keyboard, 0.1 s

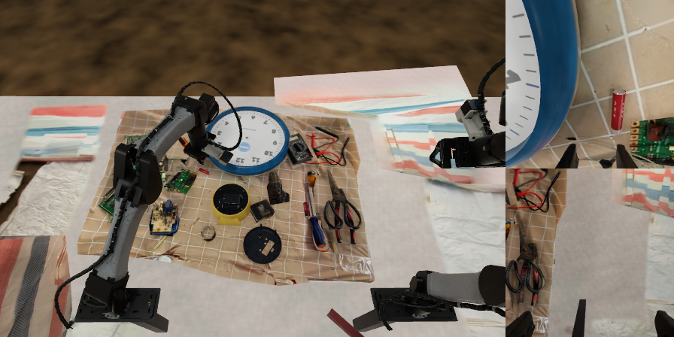R 481 564 418, 0 88 47, 100 -2 3, 93. L -162 819 599, 2 100 4, -45 4 -89, 31. Camera 876, 0 83 56, 100 -1 0

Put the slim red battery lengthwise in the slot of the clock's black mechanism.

L> x1
